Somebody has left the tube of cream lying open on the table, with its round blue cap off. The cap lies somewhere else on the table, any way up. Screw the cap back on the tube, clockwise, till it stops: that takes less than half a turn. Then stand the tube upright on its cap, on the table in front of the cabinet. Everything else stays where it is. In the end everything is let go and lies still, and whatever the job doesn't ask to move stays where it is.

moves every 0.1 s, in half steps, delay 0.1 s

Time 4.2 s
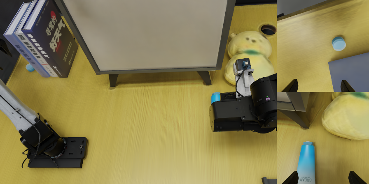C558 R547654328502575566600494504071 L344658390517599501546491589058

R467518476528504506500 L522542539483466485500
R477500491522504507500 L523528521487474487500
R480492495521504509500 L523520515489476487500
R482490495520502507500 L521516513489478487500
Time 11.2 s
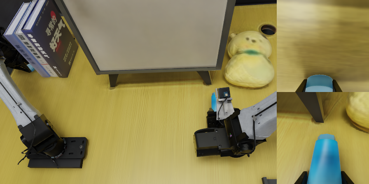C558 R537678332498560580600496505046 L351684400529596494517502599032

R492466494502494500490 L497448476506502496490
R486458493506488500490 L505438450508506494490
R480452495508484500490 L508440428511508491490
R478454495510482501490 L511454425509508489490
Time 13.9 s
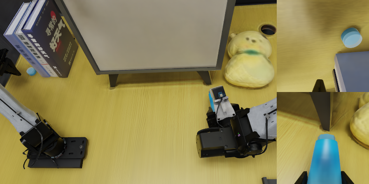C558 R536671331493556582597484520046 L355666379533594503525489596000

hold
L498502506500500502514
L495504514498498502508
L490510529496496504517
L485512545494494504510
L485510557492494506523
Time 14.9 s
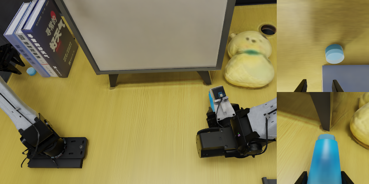C558 R536671331493556582597484520046 L352670389531595498520495598038

L495500524494496504509
L497502520494496502500
L497500520
L499500514
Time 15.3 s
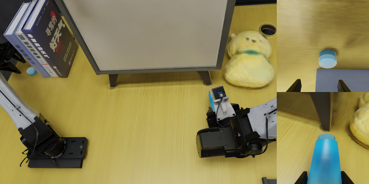C558 R536671331492556582597484520046 L351671392530595496518498598050

L499498512498498502506
L499498514496498502506
L497498516
L499498512
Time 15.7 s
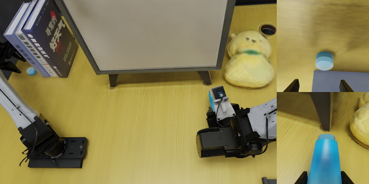C558 R536671331492556582597484520046 L350672393530595496516499599055

L502498504
L502494504
L502494504
L502496506
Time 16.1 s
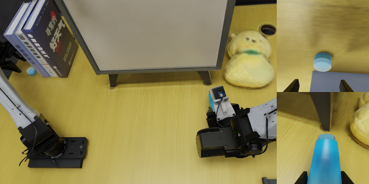C558 R536671331492556582597484520046 L350672394531595495516501599055

L502498504
hold
hold
hold
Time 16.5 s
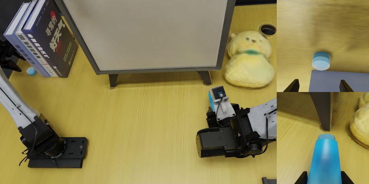C558 R536671331492556582597484520046 L350672395530595495516501599055

hold
L502510500502500502500
L506518500
L508532500
L510536503
L506532506506502504500
L502520508506500504500
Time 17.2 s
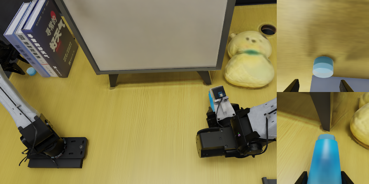C558 R536671331492556582597484520046 L352677394531595493517502599055

L498516508508500504496
L498514508506500504500
L502518504504500504500
L502516504504500504500
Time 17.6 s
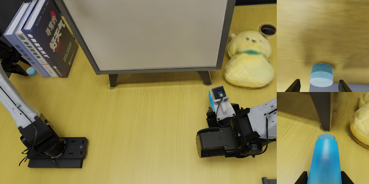C558 R536671331492556582597484520046 L353680394530595493517502599052

L504516502
L502516502
L502514502
L500510502
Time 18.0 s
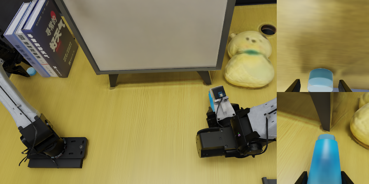C558 R536671331492556582597484520046 L353682394529595493517502599052

L500506502
L500504502
hold
L500504500504500500492
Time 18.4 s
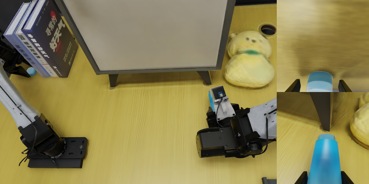C558 R536671331492556582597484520046 L353683395529596494517501599052

L500500500504500500492
L500496504504500502484
L498494504504500502484
L498494500502500502484
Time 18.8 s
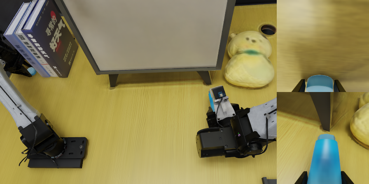C558 R536671331492556582597484520046 L354684395529596495517500599036

L500494498500500500484
L500494498500500500492
L498494498500500500492
L500494498500500500492
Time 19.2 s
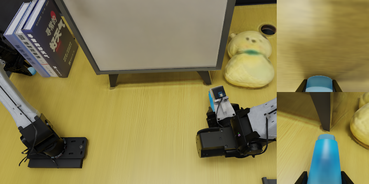C558 R536671331492556582597484520046 L354684395529596495517500599032

L500494498
L500494498
L500494498
L500494498
L500496498
hold
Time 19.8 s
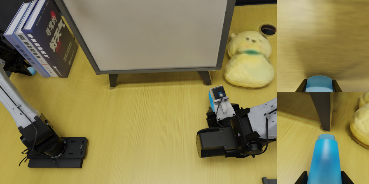C558 R536671331492556582597484520046 L354683395528596495517500599032

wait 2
R498498500502498498490 L500494502
R496494500502494498490 L498486502
R494490500506490494490 L496468492502502500490
R492486500510484493490 L491450485506502500490
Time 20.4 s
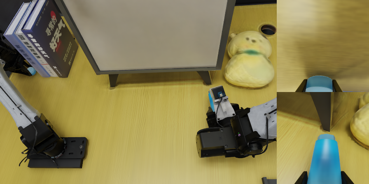C558 R536671331492556582596484521046 L354683394529595494517501599032

R492484500513480489490 L490436467514506503490
R492484498517478487490 L487436445518506501490
R494484500519480487490 L491452443514506499490
R492482500521480487490 L501462446518510499490
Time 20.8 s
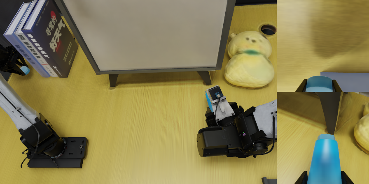C558 R535669330487555583594479529046 L353673387527596499518496598032

R492480500521480487490 L515470447520514499490
R492478500521480487490 L525472443520516499490
R490476497523480487490 L533466458524518503490
R490476497523478487490 L540468468526518506490
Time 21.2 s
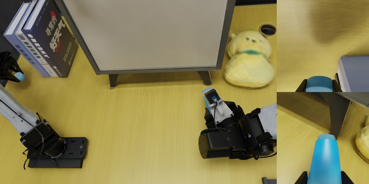C558 R533667330482551584589472536046 L356666375527596503522491597032

R492476496523480487490 L550472471524518503490
R490474495523480489490 L559476480522518503490
R488474493523480489490 L565480486520518503490
R488476493523482489490 L573484490518520503490
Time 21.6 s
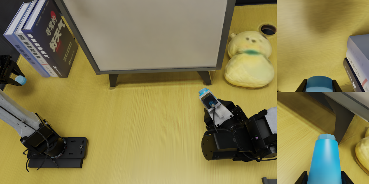C558 R532664329476547585583465543045 L364661368525596509528484595032

R489474491523482489490 L578486495518520503490
R489474491523482491490 L578486499518518501490
R491472489523482491490 L580486499518518501490
R492478494518488495490 L552492507514510499490
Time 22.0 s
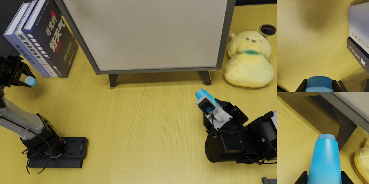C558 R530662327470542586576456548045 L377657363523596512539479590032

R491478491516488493490 L554492507514508499490
R491478491518486493490 L562492504514510497490
R491474487521484491490 L580490497516514497490
R494478492516488495490 L558490503514508497490
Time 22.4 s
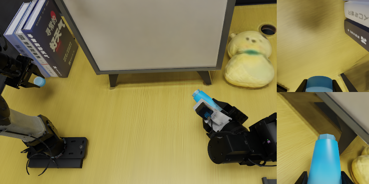C558 R528659326465538586568448551045 L389655361523596516548474584032

R491476489516488495490 L558490503514508495490
R491476487516488495490 L566494500514510495490
R489476485518486493490 L582492495516516495490
R493480490514490497490 L560490504516510495490
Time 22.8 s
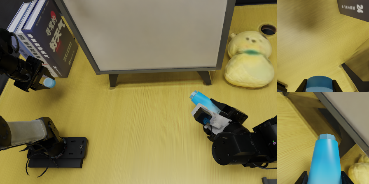C558 R527656324460534585561441553045 L400653358524595520556470577032

R493480490514488497490 L558488505516508493490
R491476487516488495490 L564490504517510491490
R489474483516484495490 L582488497521516491490
R491478487512488499490 L558486505519510491490
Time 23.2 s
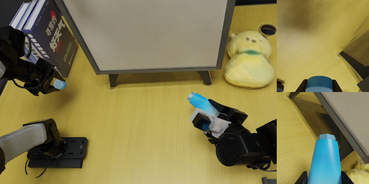C558 R526654323456532584555436553045 L409652355526594523561465571032

R491478487512488497490 L556486505519508491490
R489478485514486497490 L560486504519510489490
R485476481514484495490 L576488495521518489490
R483474479516480495490 L581482491523518487490
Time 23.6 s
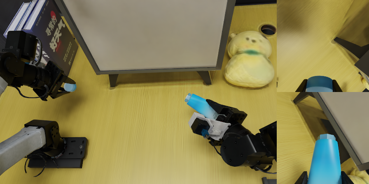C558 R524651321451528583547429552045 L422650350534590528569456558032

R481470479516480495490 L579478493525516483490
R483474479514480495490 L572476498523512483490
R479472477514476495490 L572478496523510481490
R477474477514474493490 L579474493527512480490
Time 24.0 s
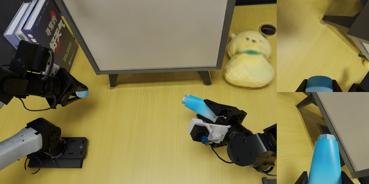C558 R523647319447524581539422549045 L433648343544585530574447541032

R477478479512476495490 L568472498525510479490
R475474476514474495490 L570468498526510475490
R473472474516470495490 L576464497528510474490
R477476477512474497490 L568468498526510475490
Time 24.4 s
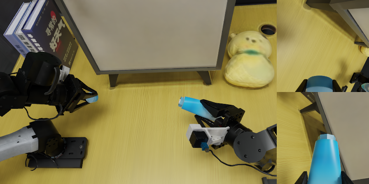C558 R521644317441522577529416546045 L442647338553579531575439526032

R475472476514474499490 L573462492528510472490
R473470478516472497490 L574456494530510468490
R471468478520468495490 L584452477534518466490
R471464480522466495490 L586448475536520464490
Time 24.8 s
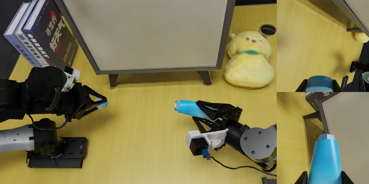C558 R518641315433520572518411541045 L451646332563571531573432508032

R471464480524466497490 L582444477538518462490
R471464482524466497490 L580440475538516460490
R471464482526464500490 L578434469540518460490
R471462482526464500490 L576432463540520460490
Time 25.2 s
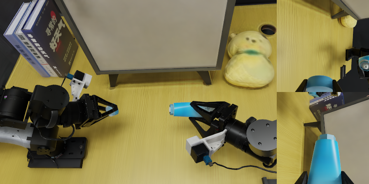C558 R515637314425517564506405532045 L461643324575559530564425485032

R473462482526464502490 L575432456540520462490
R471460480528464502490 L573434452542522464490
R473460478528462502490 L570432444542522464490
R475462478528464504490 L566430444540522464490
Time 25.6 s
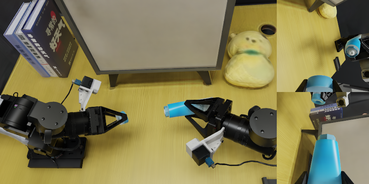C558 R512635314419514557498402522045 L468639316585546527553423464032

R481466479520470505490 L551436459528514468490
R481468479520472507490 L552438471524510471490
R483468481518472507490 L551444477520508473490
R485468483515476509490 L552452475517510477490
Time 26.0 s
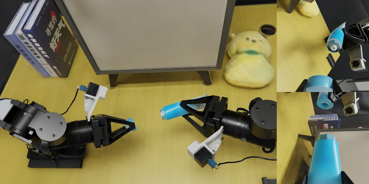C558 R510633313413512547490401509045 L476634309591533524541427445032

R487466483513478511490 L549456481511508479490
R487468481511480511490 L545458487507508480490
R489468485509482513490 L543460491503506482490
R489466485507484512490 L539462492501506482490
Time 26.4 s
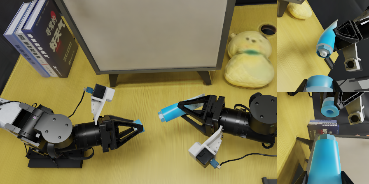C558 R509632313410512542487401501045 L481632307593529523537431438032

R491466487507486514490 L537460492499506482490
R491464487505486514490 L537458492499506482490
R491464489505486514490 L536460494499506484490
R491464489505488514490 L534460494499506484490
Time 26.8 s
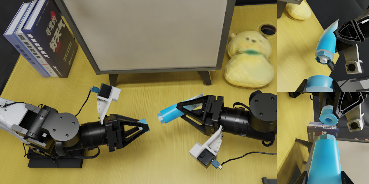C558 R508632313409512539486401498045 L484633307593529523537432437032

R491464487505490514490 L530456494497506484490
R491466487503490514490 L527452490497506482490
R493466490501492516490 L525452489497504482490
R493466490499492516490 L523452489497504482490
